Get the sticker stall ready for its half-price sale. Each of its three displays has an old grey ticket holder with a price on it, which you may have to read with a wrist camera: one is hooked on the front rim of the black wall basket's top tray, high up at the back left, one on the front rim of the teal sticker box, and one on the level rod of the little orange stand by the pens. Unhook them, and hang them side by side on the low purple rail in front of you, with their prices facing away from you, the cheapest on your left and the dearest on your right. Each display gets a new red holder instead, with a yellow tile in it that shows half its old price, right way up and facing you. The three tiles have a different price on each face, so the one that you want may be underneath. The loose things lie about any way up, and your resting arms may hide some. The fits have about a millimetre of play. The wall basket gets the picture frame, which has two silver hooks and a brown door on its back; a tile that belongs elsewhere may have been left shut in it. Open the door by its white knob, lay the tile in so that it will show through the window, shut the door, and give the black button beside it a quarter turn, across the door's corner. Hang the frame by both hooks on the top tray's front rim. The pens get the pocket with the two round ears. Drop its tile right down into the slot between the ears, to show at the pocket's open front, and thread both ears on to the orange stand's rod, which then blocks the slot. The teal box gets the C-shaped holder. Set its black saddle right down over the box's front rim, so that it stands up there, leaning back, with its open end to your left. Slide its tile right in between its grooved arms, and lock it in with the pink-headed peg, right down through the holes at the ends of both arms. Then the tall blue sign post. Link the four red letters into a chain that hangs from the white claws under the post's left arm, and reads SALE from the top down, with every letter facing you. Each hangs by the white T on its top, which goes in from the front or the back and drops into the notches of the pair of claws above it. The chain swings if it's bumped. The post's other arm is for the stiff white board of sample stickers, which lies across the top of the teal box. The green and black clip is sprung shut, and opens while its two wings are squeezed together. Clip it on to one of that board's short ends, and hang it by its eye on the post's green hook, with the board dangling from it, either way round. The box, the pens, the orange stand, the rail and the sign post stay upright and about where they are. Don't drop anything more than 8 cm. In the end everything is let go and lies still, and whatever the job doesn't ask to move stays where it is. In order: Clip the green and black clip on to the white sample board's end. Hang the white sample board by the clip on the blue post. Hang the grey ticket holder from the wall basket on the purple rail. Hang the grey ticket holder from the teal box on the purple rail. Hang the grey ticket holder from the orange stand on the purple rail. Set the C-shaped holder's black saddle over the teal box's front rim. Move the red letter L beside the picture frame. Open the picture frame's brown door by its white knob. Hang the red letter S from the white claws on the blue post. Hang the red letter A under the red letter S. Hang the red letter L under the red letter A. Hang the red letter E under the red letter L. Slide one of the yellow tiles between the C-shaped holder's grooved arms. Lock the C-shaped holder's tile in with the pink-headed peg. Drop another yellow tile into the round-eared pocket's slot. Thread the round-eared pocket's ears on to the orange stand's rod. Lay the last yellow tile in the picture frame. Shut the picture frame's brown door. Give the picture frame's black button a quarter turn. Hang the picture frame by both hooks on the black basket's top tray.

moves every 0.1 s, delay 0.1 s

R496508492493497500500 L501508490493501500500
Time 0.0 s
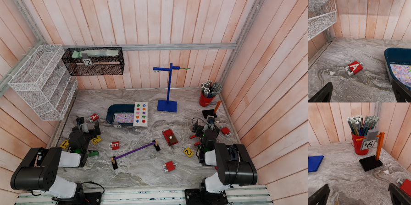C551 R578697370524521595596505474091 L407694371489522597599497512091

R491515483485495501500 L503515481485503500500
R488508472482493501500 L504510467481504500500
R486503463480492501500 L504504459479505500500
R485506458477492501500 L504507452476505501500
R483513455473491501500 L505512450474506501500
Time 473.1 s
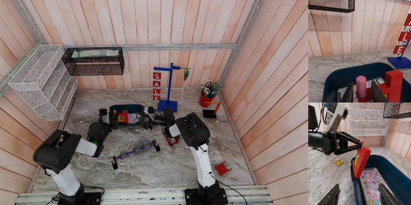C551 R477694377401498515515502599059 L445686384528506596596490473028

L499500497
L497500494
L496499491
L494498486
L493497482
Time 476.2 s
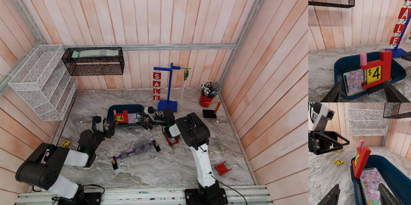C551 R477694377401498515515502599059 L438688371531514594595493470065

L483544472473517515500
L485547469471519515500
L485546469470519515500
L485540469471519515500
L485536468473520515500
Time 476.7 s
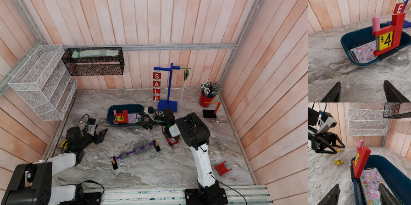C551 R477694377401498515515502599059 L426698364537543582591500459065

L484532468475519514500
L483528469476518513500
L483526472477518512500
L482525475477517511500
L491521478482514506500
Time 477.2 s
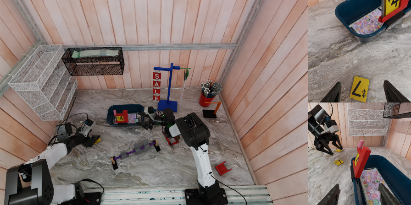C551 R477694377401498515515502599059 L415705358538568563583506444065

L493518479484513505500
L493517480485511505500
L490515484485510505500
L493512487488507504500
L495512487489507503500
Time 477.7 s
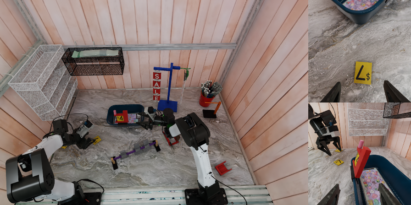C551 R477694377401498515515502599059 L410709355538579548574506433065

L495511487489506503500
L493511489489505503500
L493510490489505503500
L494510490489505503500
L494511490489504502500
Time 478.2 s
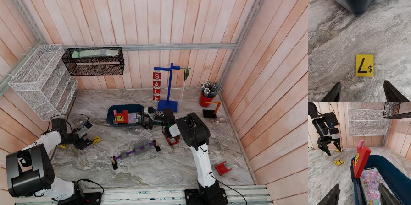C551 R477694377401498515515502599059 L407711353536583542570506429065

L496510490491503501500
L499508490492502500500
L501506490493502499500
L502505491493501499500
L502505492493501498500
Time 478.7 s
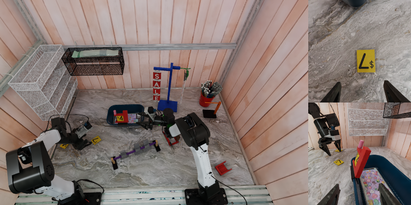C551 R477694377401498515515502599059 L405712353535585539568506426065

L502505493493500498500
L502504494494500498500
L502503494496500499500
L501502496
hold
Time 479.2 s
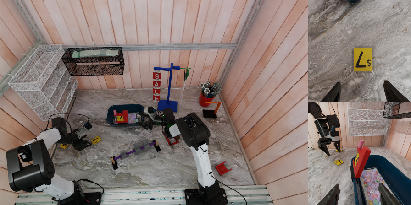C551 R477694377401498515515502599059 L406713351536587535567502426065

hold
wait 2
L503504502
L506508504
L509514505499500500500
L510518505
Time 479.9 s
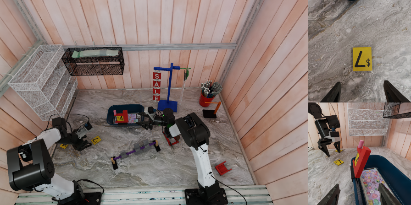C551 R477694376401498515515502599059 L406715352536587534567501426065

L510519504
L508516503
L505511503
L505510502
L505511501
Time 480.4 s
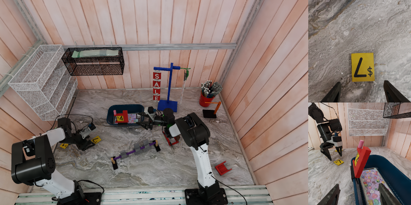C551 R477694376401498515515502599059 L408719354536587533567501426065

L507512500
L507513500
L506510500
L505508499
L504506499
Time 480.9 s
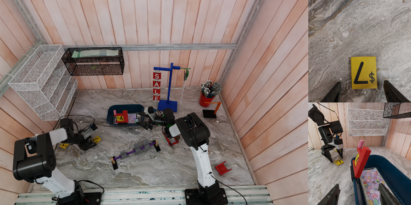C551 R477694376401498515515502599059 L409722355536587533567501426065

L504505498
L504505497
L504504496
L504504496
L503504496
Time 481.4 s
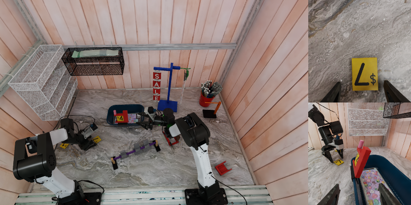C551 R477694376401498515515502599059 L410723354536587533567501426065

L502502498
hold
hold
hold
hold
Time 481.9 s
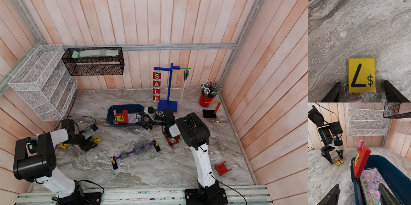C551 R477694376401498515515502599059 L410723354536587533568500426065

L500500500500501500468
L500500500500501500468
L500500500500501500483
L500500500500501499495
L500500500500500499495
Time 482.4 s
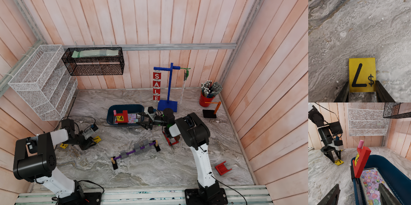C551 R477694376401498515515502599059 L410723354536587533568500426039

L500500500500500499495
L500500500500501499505
hold
L496483496
L491466493500500500500
L491467494
L494471499503499500500
L499483500
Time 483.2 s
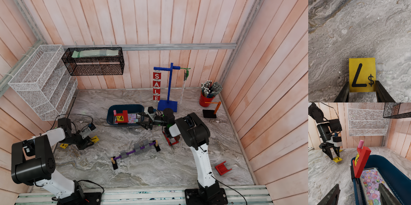C551 R477694376401498515515502599059 L408718352536588532567499426039

L501490500
L500490502
L499490504503500500500
L499490505504500500500
L498491505504500500500
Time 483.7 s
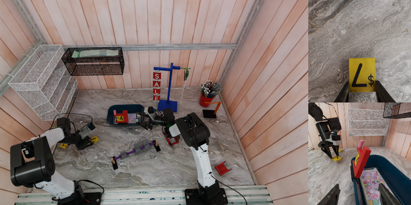C551 R477694376401498515515502599059 L408717351537588531567498426039

L499494504
L499497503
hold
hold
hold
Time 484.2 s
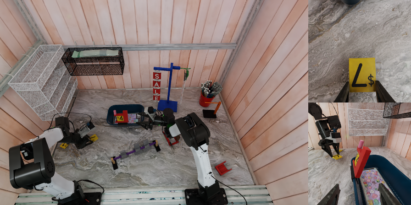C551 R477694376401498515515502599059 L408715353537587534567500426039

hold
R506503505495506499516
R512506511490513499516
R524505504485519498509
R533500498483522498500
R539496492483524498500
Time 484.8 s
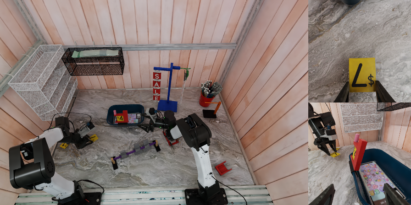C551 R483698374404505527528514595075 L408715353537587534567500426039

R540494493484524498500
R540498492484524498500
R540502491483524497500
R541503490483524497500
R541503489482524497500
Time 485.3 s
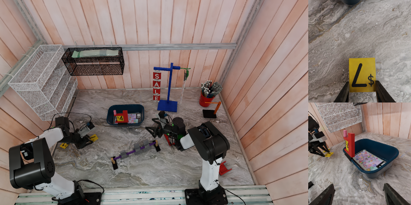C551 R496696367414515548550528582075 L408715353537587534567500426039

R542504488482524497500
R542507487481524497500
R543510486480524497500
R544512485479524496500
R544513483479524496500
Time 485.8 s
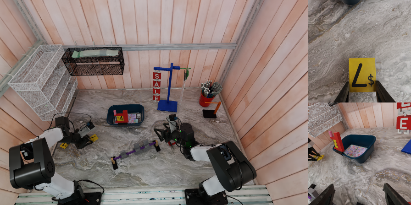C551 R511693360430528565570539559075 L408715353537587534567500426039

R544515481478524495500
R545518479477524495500
R546520478476524495500
R547522476475525494500
R547523474475525494500
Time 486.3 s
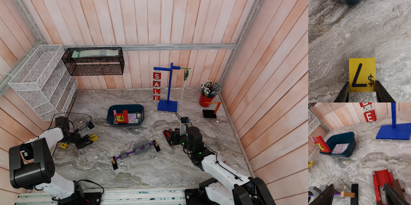C551 R526691353450542575584546530075 L408715353537587534567500426039

R546521474475524495500
R547515475477524496500
R546513475477524497500
R544513473477523498500
R542515471476522499500
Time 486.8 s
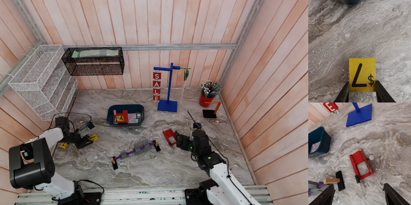C551 R542696343473563573589545493075 L408715353537587534567500426039

R541516469477522500500
R540515468477521501500
R539514468478521501500
R538512469479520502500
R535510469479519502500
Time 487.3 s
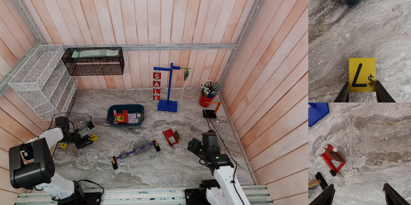C551 R559701333493581559581539456075 L408715353537587534567500426039

R532509471480519503500
R529508474481518505500
R529508476482515504500
R530508476482513503500
R530508477482510502500
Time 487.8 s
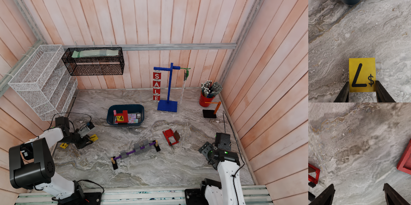C551 R574706323504592538561528426075 L408715353537587534567500426039

R530507478483509501500
R529506480484508501500
R527504483486507500500
R524503485488505500500
R516500490492502499500
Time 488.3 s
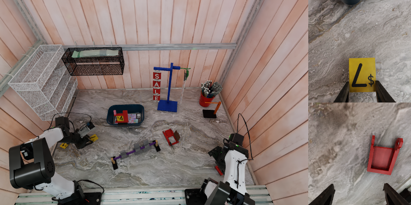C551 R585710316505598517547513412075 L408715353537587534567500426039

R514500491493501499500
R512500492493501499500
R513500493493502499500
R513499493493502499500
R512499494494501499500
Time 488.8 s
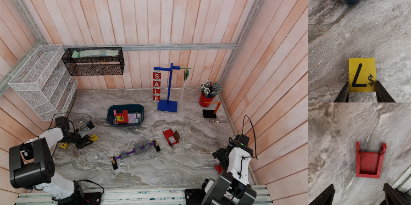C551 R590712313505599510543507410075 L408715353537587533567500426039

R512499494494501499500
R511499494494501500500
R511499495494501500500
R508498496496501499500
R505498497497500499500
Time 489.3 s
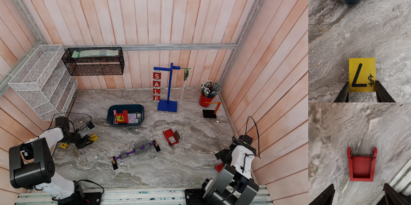C551 R593712311505600505540502408075 L408715353537587533567500426039

R504497498
R503497498
R503497498
R503497498
R503498499
R502498499
hold
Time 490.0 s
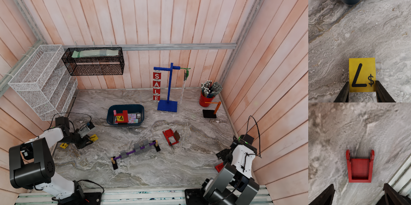C551 R595712311507600504540501408075 L408715353537587533567500426039

R499501498
hold
hold
hold
hold
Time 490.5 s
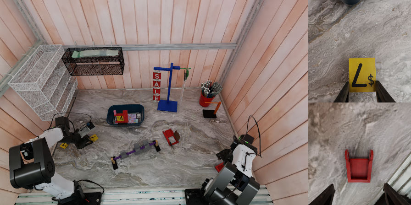C551 R595712311507600503540500408075 L408715353537587533567500426039

R499505501
R498510501500499501500
R497517501
R496521500
R496522500500500501500
R499518501
R500514503
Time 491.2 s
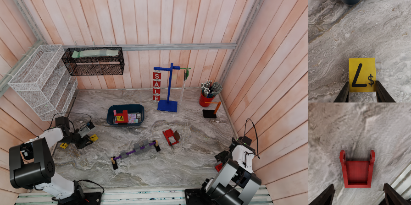C551 R594717310505600501540499408075 L408715353537587533567500426039

R500512502
R499512502
R498513500
R498514500
R498512500
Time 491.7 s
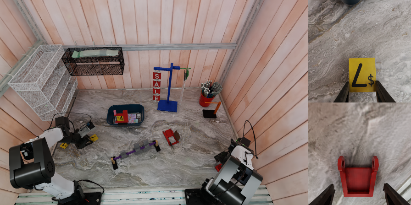C551 R595720311505600502540499408075 L408715353537587533567500426039

R498509501
R498506501
R498505500
R497505499
R496505499
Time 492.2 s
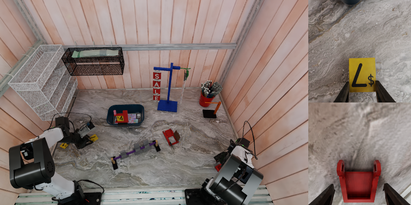C551 R595722311506600502540500408075 L408715353537587533567500426039

R496504499
R498503500
hold
hold
hold
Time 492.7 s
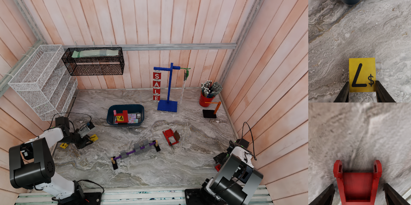C551 R595723311506600502540499408075 L408715353537587533567500426039

hold
hold
hold
R499500499500501501468
R499500499500501500468
R499500499500501500483
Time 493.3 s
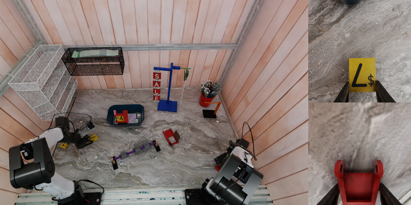C551 R594723311505600503540500408049 L408715353537587533567500426039

R500500499500500500495
R500500499500500500495
R500500499500500500495
R499500500500500500505
R499500499
R499482499
R499464499
R500466501
R502475503
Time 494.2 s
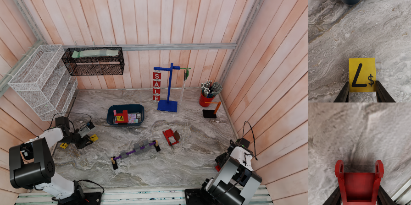C551 R595717311506600504540501408049 L408715353537587533567500426039

R498491498
R498496497498500502500
R500495500
R502495503
R503496504
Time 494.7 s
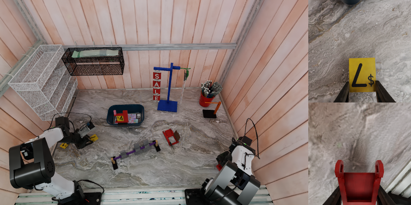C551 R593715310505600502540500408049 L408715353537587533567500426039

R503498503
R502500502
R501500501
hold
hold
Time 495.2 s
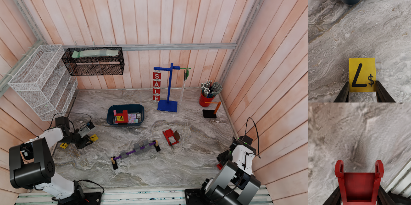C551 R594714311505600503540500408049 L408715353537587533567500426039

hold
R497498507504493499500 L507498493493496498500
R493496512507487499500 L513496487487492496500
R486491515511483498500 L523487487481488495500
R480488516514480497500 L531478489479486495500
R481491512511484498500 L526478492483487497500
R478494509510484499500 L526477491482486496500
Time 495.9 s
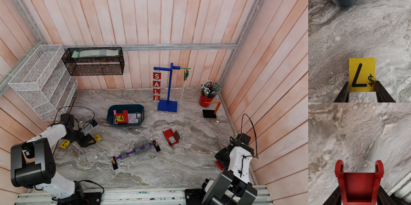C551 R591710315507599515553509416049 L415711351539589523572486432039

R476495508510484499500 L527475489481485496500
R478497506509486500500 L524475492484487497500
R477494508510485499500 L527474492483487497500
R476494509510484499500 L529475490480485496500
R478496507508486499500 L524479491483487497500
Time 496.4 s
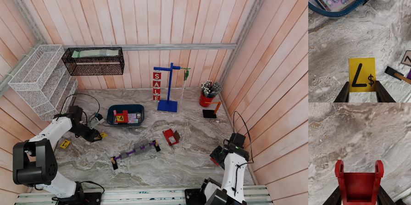C551 R583706320506595531569519430049 L427701351541591511579470447039

R478494507510486499500 L527479491481486496500
R477494508511485499500 L529479489479485496500
R480496507509487499500 L526481491481487496500
R479494509510486498500 L530478491481487495500
R478493512512485498500 L531476490479486494500
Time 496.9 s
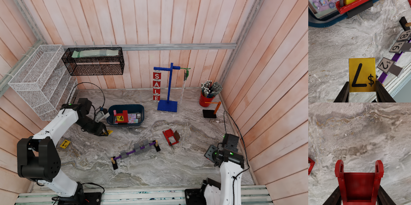C551 R576702323502590544580525445049 L436694351543590501584461462039

R481495511510486498500 L527479492482488495500
R481493513512486498500 L531477491481487494500
R480490515514485497500 L532476490479486494500
R482493514513487498500 L528479491481488495500
R480490515514485497500 L531478492480487495500
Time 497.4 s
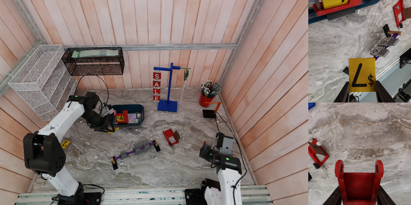C551 R568698326495584555589528464049 L447685351548587491585451481039

R479489517515484497500 L533478491478486495500
R482490515513487497500 L528482492481488495500
R481488517515486497500 L531482492480487495500
R479487518517485497500 L533481491477486494500
R475485520520481497500 L540478494475484494500
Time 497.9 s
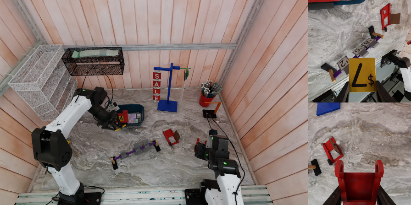C551 R560694330486575565595529487049 L459677351556581481583444505039

R473484521522480497500 L545478494474484493500
R473484522523480497500 L545480493473483493500
R471484523524480496500 L544480494472482493500
R471485523525480496500 L544480496472482493500
R471484523526480497500 L545479498472482492500
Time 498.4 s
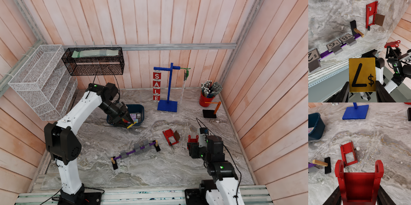C551 R551692334472563572595527513049 L474671351565571473576442531039

R472484523527480497500 L545480499473483492500
R471482523528480498500 L545480500475484493500
R470482523528479498500 L545480501476484493500
R469482522528479498500 L545480502476484493500
R469480521529479498500 L544480502476484493500
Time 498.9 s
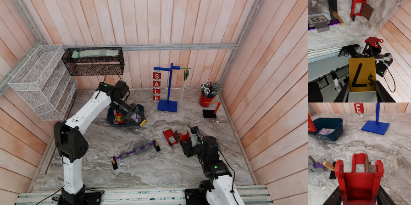C551 R542692341457548576590518540049 L491665351576558469563449559039

R468478519531479498500 L544480503476485493500
R469476518532479498500 L540488501477487494500
R468474517532478499500 L536495498479489495500
R469472517533478499500 L525505499484492497500
R468471515534478499500 L516505502491495497500
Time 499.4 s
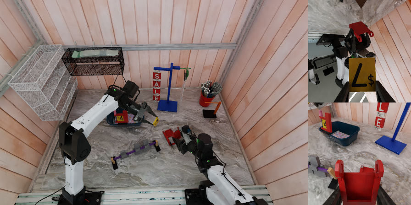C551 R532693348440534572578505563049 L505663350583546469550464579039

R468470512534478500500 L510503505496497497500
R467466510535477501500 L507506505498499497500
R469465509533478503500 L505506502498500497500
R472463508531480504500 L504507500498500498500
R476464506527483504500 L503506499
